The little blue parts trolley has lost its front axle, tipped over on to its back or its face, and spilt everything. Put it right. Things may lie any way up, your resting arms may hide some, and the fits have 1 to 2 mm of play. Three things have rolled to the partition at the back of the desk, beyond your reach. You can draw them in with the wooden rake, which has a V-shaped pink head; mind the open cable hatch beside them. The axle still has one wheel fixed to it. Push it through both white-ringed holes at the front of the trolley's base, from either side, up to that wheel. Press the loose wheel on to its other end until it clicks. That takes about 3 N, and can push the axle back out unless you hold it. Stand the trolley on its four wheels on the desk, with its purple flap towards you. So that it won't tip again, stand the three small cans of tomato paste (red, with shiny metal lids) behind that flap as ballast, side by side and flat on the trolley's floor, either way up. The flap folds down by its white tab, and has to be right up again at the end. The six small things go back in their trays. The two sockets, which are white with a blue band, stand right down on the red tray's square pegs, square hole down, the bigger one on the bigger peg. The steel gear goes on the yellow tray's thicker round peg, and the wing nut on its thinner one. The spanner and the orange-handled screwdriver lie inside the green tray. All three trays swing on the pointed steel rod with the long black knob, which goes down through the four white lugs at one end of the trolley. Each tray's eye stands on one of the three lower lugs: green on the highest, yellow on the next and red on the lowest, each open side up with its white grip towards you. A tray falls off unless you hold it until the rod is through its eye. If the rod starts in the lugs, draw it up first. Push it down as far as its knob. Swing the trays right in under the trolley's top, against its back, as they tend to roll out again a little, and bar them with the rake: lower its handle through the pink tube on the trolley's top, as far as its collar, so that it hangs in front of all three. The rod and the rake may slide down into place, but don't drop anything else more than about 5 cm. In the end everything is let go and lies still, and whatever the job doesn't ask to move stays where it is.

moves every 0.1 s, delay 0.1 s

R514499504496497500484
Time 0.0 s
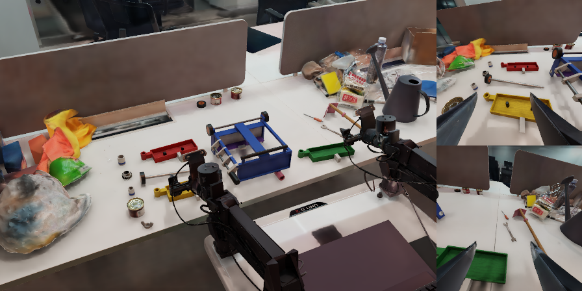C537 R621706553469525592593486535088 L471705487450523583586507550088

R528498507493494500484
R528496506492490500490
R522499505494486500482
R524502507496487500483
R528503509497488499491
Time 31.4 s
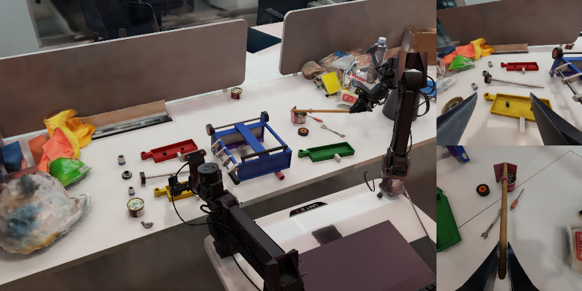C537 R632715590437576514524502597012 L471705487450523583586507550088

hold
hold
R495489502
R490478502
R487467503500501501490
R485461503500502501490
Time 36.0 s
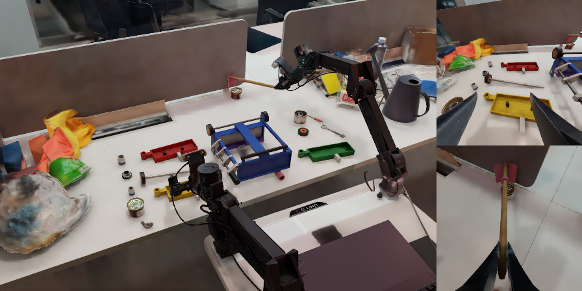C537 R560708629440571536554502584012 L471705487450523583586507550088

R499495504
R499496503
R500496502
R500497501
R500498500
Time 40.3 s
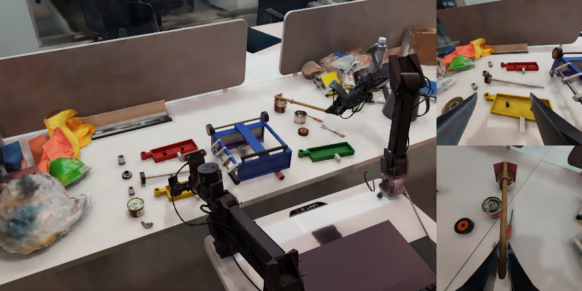C537 R611719597440569540555499584012 L471705487450523583586507550088

R504505491498499501490
R502505493498499501490
R500504495498498501490
R499504496498498501490
R499504495497499501490
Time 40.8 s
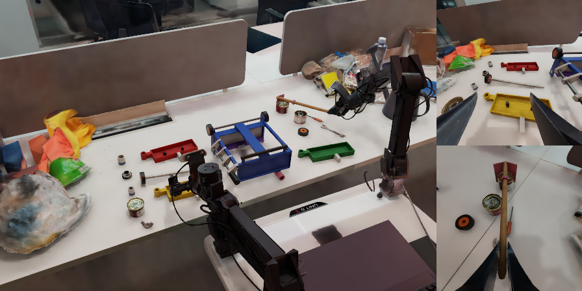C537 R612719596440569540555498584012 L471705487450523583586507550088

R498504495497499502490
R498504496497499502490
R499503497
R499503498
R500502499
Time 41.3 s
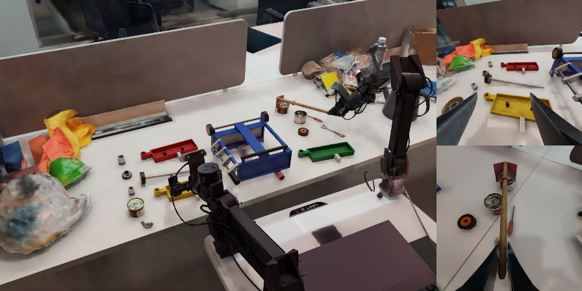C537 R612719595439569538554501584012 L471705487450523583586507550088

hold
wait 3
R496488502
R492476505
R495461505501501500490
R499454503502503501490
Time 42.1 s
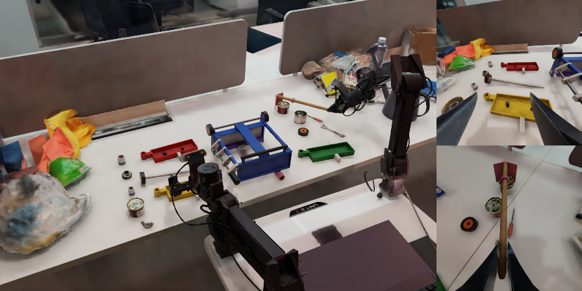C537 R610712597438569538553501585012 L471705487450523583586507550088

R517470501502506502490
R532488501503509504490
R541500501503511504490
R536506502505509504490
R532510504506508504490
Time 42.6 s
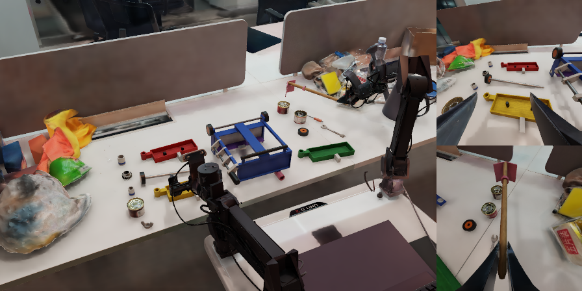C537 R623706597440564548564501577012 L471705487450523583586507550088

R531515504506507504490
R522511504505505503490
R519515504504504503490
R521520504504505503490
R525526503504506504490
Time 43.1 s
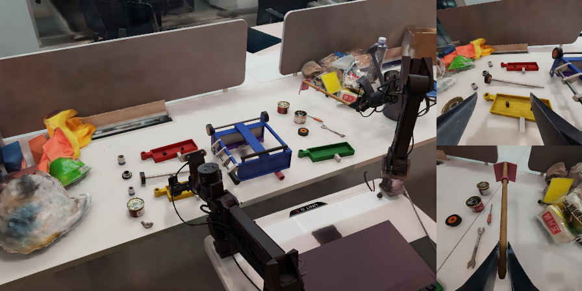C537 R635715598442558557571501571012 L471705487450523583586507550088

R520518503504505502490
R511516503504503502490
R507517503504502502490
R506520502502502502490
R506515502502503501490
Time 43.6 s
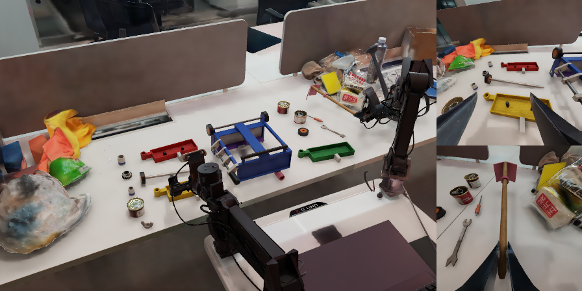C537 R641725598443554562575502566012 L471705487450523583586507550088

R505511502503502500490
R504508502
R503507502
R501507501
R500507500
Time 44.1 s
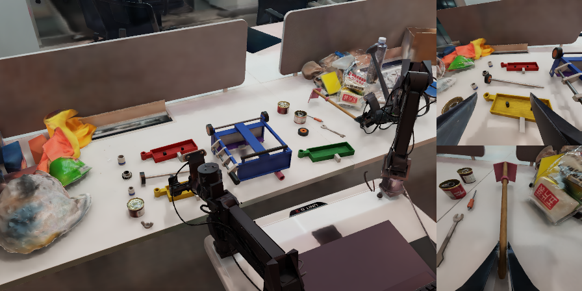C537 R643730599444553564576501565012 L471705487450523583586507550088

R500507500
R500507501
R500505500
R499502500500501500514
R499500500501501500512
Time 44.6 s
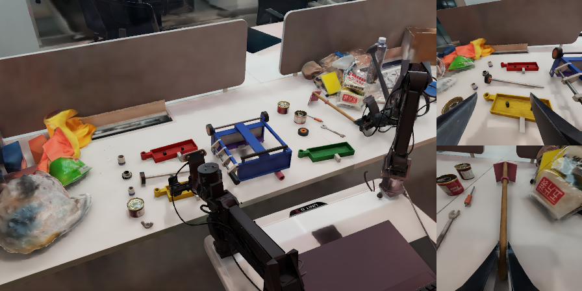C537 R643732599444553564576501565013 L471705487450523583586507550088

R500500500501501500510
hold
hold
hold
hold
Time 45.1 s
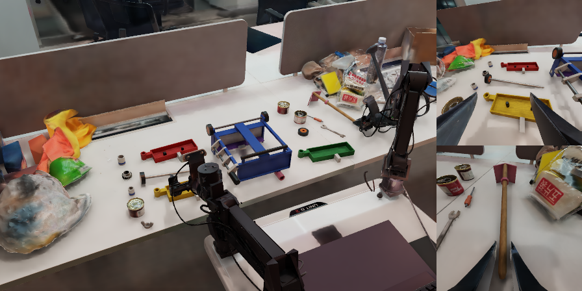C537 R643732599445552565576501565022 L471705487450523583586507550088

hold
hold
hold
R501486500 L513484508498501498495
R500471500 L525468517497502496495
R499462495497503499500 L528466520498501497492
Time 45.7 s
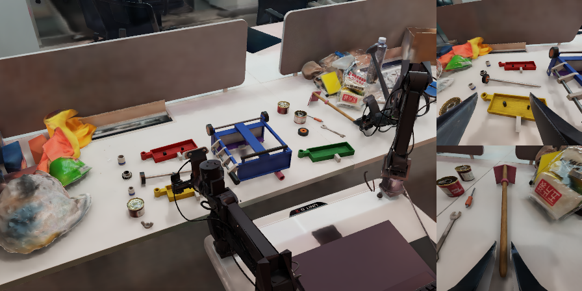C537 R643727599445552565576500564022 L477699491454527585589506546084

R498465489494506498500 L524479518497498497494
R499469484491508497500 L524487517497498496500
R499482489493506498500 L514488511500497497500
R500483486492506498500 L516489512501498497494
R499481479491508497500 L522490516499499497494
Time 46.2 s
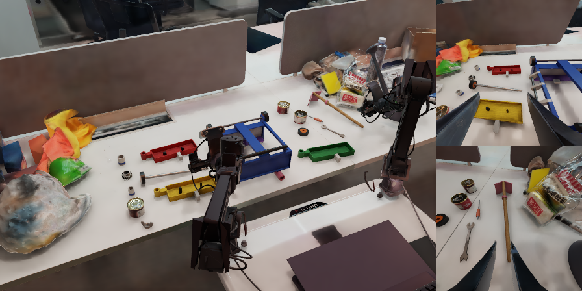C537 R643714594454560565582502557022 L488693498455533583589506545077

R498472476491509496500 L529488521499500497500
R499483484493507498500 L517491513500498497500
R500486481492507498500 L517493513500498497495
R499483476492507497500 L522493517499499497495
R498475472492508496500 L529493522498501497500
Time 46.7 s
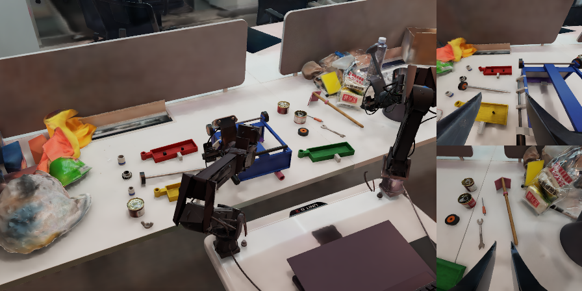C537 R642703584464568564588502547022 L500690507459537583590504543070

R499485481494506498500 L517495513
R500488479493506498500 L517497513498499498494
R499485474493506497500 L522497517497499498494
R498477470493507497500 L528497522497501497500
R499486479495505498500 L517498514
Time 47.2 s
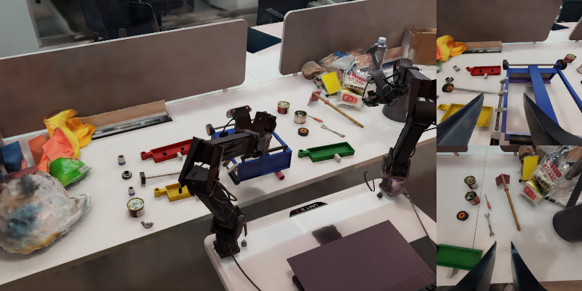C537 R641693574473575561592501539022 L512688516462542582591502541065

R499489478494505498500 L517500514499500498500
R499486473494505498500 L522501519498500498500
R498481470495505498500 L525502522497501498500
R499487478496504499500 L517501515
R499492481496503499500 L511505512498500498500
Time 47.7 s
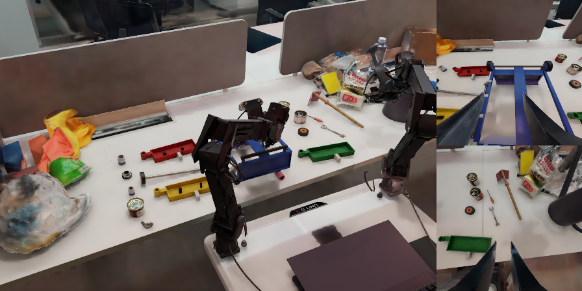C537 R640686563479579558595501533022 L522689525465546582592500539065

R499493482496502499500 L509507512498500498500
R499491483497502499500 L508508512
R499493486 L507505510499501498500
R500495488 L505503509
R500496490 L504502507
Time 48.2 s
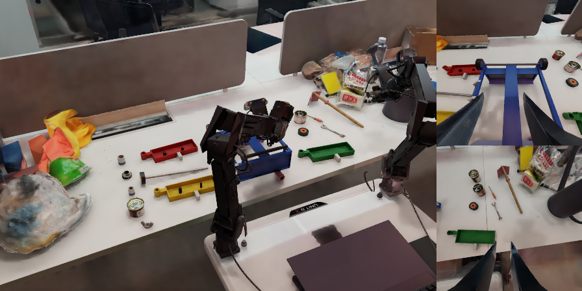C537 R639683556481580556595501530022 L526693530467549581592500538065

R500496492498501499500 L504502506
R500496493 L504502506500500499500
R500496492 L504502507
R500496492 L503501506500500498500
R501498495 L502500504
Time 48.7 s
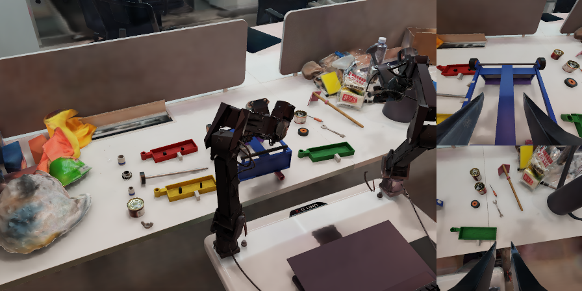C537 R639681553482581556595501530022 L528695532468550580593499538065

R501499498 L500498502
hold
hold
hold
hold
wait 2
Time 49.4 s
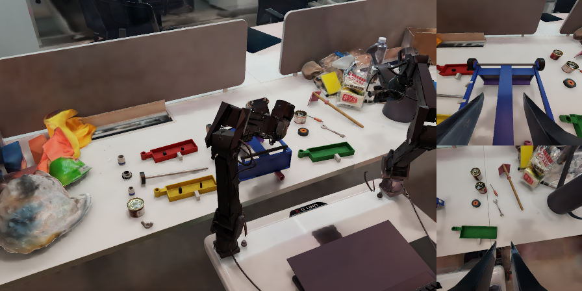C537 R639680552482581555596501530022 L528695533468550580593498538065

hold
hold
L497510507
L495519512
L496520511
L498517509
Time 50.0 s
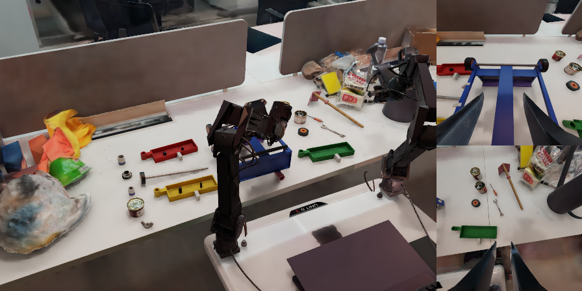C537 R639680552482581555596501530022 L526699536467550580592498539065

L498514508
L498515507
L498513506
L499509505
L499508503
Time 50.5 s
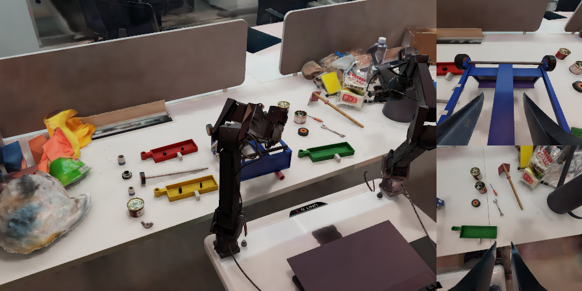C537 R639680552482581555596501530022 L525704539468550580592497539065

L499509503
L499510503
L499510503
L499508502
L499505501500501501460
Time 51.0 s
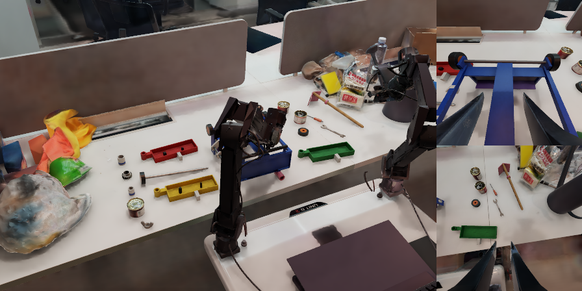C537 R639680552482581555596501530022 L525707541468550581592497539065

L500504500500501501460
L500503499500501501469
L500503499499501501484
L500503499499501501484
L500503499499501500484
